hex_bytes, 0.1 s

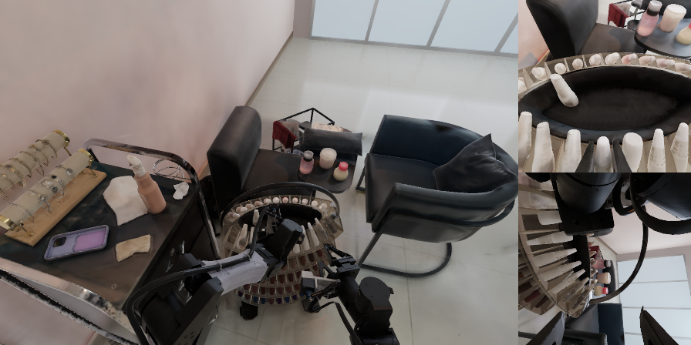R 170 668 328, -33 21 92, 16 -95 27, 63. L 38 739 461, 3 55 83, 100 -5 0, 14. Camera 1111, -1 71 70, 100 2 0

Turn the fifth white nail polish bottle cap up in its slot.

8008008008008008004C97C27FC82C8187ED818FFF
